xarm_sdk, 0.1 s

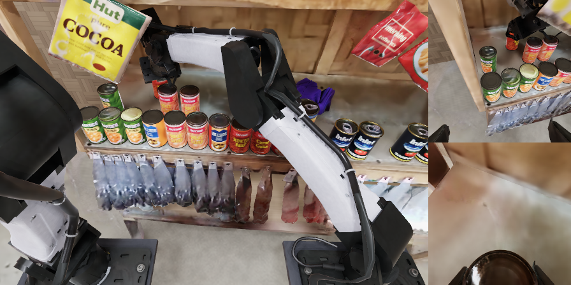R 531 191 75, 67 27 -69, 37 -93 1, 54. L 203 355 222, 84 -26 -48, -29 -96 1, 86. Camera -129 12 494, 67 1 -74, 2 -100 0
right.set_servo_cartesian([531.1, 191.4, 74.9, 179.5, -46.3, 22.3])
right.set_gripper_position(499)
left.set_servo_cartesian([202.6, 355.3, 221.9, 179.3, -61.4, -16.5])
left.set_gripper_position(792)

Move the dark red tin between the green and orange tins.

right.set_servo_cartesian([527.8, 199.2, 104.2, 180.9, -48.4, 21.7])
right.set_gripper_position(391)
left.set_servo_cartesian([202.5, 355.4, 222.0, 179.3, -61.5, -16.5])
left.set_gripper_position(796)
